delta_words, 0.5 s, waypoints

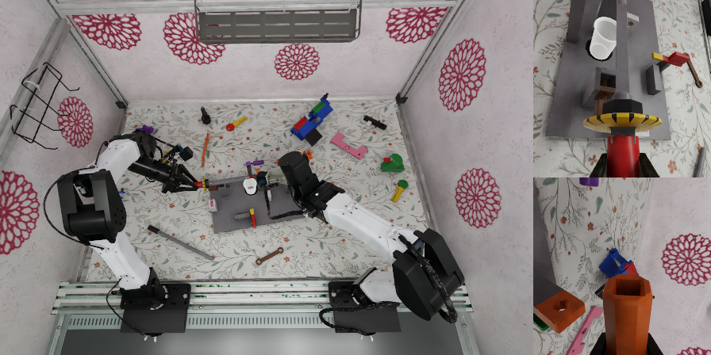R 68 723 411, -9 55 83, -16 -83 53, 20. L -242 792 360, 79 60 -12, 17 -41 -90, 21. Camera 905, -1 90 44, 100 2 0

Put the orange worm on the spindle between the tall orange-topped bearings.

R left 55 down 3 away 1 tipaway 10 ccw 3 tipleft 8 close 20 L tipaway 0 close 21
